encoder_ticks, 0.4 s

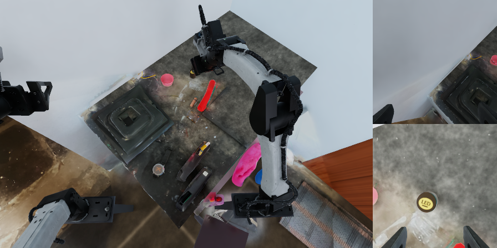R joints 20 135 119 -45 -3 -2, 541 -110 86, 44 21 -87, 39 -92 -2, 63. L joints 19 52 65 -47 16 11, 279 356 312, 84 0 -54, -1 -100 -1, 94. Camera 1 -2 704, 41 -6 -91, -3 -100 6
2271,3583,3401,1538,2018,2021,63,2259,2639,2790,1514,2226,2170,94

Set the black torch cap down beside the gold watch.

2290,3606,3447,1516,2044,2045,64,2259,2639,2790,1514,2226,2170,94
